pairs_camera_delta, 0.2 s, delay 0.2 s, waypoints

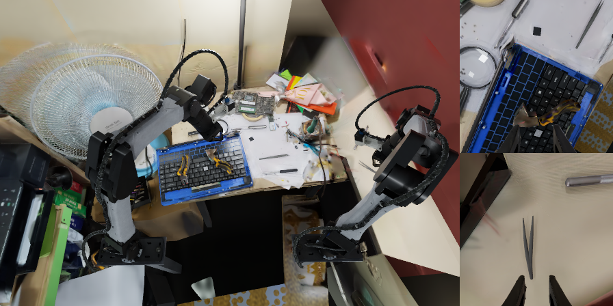R 516 30 920, 4 45 89, 65 -69 32, 25. L -42 -60 893, 41 35 85, 58 62 -53, 33. Camera 888, -2 -47 -88

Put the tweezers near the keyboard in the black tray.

R: position x=-3 y=+8 z=+2 rotation rx=-1.3 ry=-1.1 rz=+0.3 grip=-1 | L: position x=+70 y=+17 z=+12 rotation rx=+3.2 ry=+6.5 rz=+8.9 grip=-9
